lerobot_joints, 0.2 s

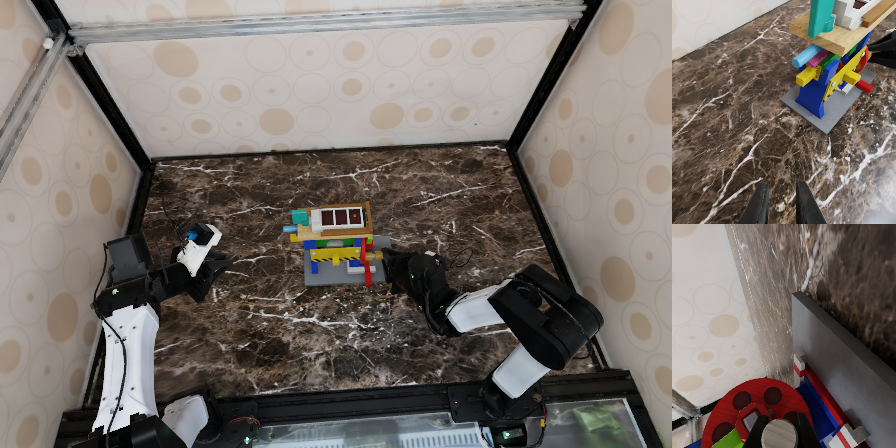R joints 34 95 22 49 10 108, 340 -109 67, 84 36 -41, -46 7 -89, 15. L joints 16 62 47 -40 50 48, 278 253 201, 57 -63 -53, -74 -67 0, 19. Camera -113 46 927, 54 -4 -84, -7 -100 0
{"right_j1.pos": 34.4, "right_j2.pos": 95.3, "right_j3.pos": 21.9, "right_j4.pos": 49.3, "right_j5.pos": 9.8, "right_j6.pos": 107.9, "right_grip.pos": 16, "left_j1.pos": 16.0, "left_j2.pos": 62.0, "left_j3.pos": 47.3, "left_j4.pos": -40.3, "left_j5.pos": 50.0, "left_j6.pos": 47.7, "left_grip.pos": 20}

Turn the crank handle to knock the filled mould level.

{"right_j1.pos": 36.6, "right_j2.pos": 95.0, "right_j3.pos": 22.3, "right_j4.pos": 49.7, "right_j5.pos": 5.2, "right_j6.pos": 107.5, "right_grip.pos": 14, "left_j1.pos": 16.0, "left_j2.pos": 62.0, "left_j3.pos": 47.3, "left_j4.pos": -40.3, "left_j5.pos": 50.0, "left_j6.pos": 47.7, "left_grip.pos": 20}
